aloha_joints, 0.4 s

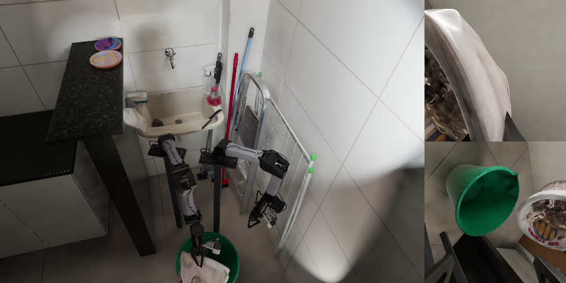R joints -110 169 77 -10 40 0, -193 -380 -279, -54 38 -75, -77 13 62, 92. L joints -146 173 94 52 10 -64, -510 -162 -198, -82 -33 -46, -53 17 83, 19. Camera -987 -316 1199, 68 14 -72, 20 -98 0
[-2.542, 3.028, 1.647, 0.908, 0.183, -1.115, 0.20, -1.914, 2.941, 1.344, -0.179, 0.699, -0.005, 1.00]

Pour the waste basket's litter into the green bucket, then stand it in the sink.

[-2.541, 3.254, 1.831, 1.197, 0.206, -1.330, 0.00, -1.914, 2.941, 1.344, -0.179, 0.699, -0.005, 1.00]
